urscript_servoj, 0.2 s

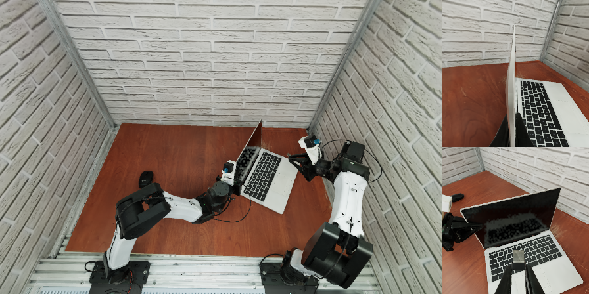R joints -29 78 71 -54 -61 -57, 328 -319 266, 64 64 -43, 70 -71 -1, 13. L joints -59 119 61 51 -31 -12, 349 -123 142, 87 -47 -11, -46 -88 15, 5. Camera -122 -45 882, 63 -1 -78, 1 -100 2
servoj([-0.5123, 1.3560, 1.2385, -0.9368, -1.0612, -0.9871]) # right
rq_move(217) # right
servoj([-1.0369, 2.0686, 1.0621, 0.8947, -0.5434, -0.2053]) # left
rq_move(241) # left

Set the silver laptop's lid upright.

rq_move(237) # right
servoj([-0.9356, 1.9544, 0.8964, 1.0066, -0.2708, -0.1253]) # left
rq_move(255) # left
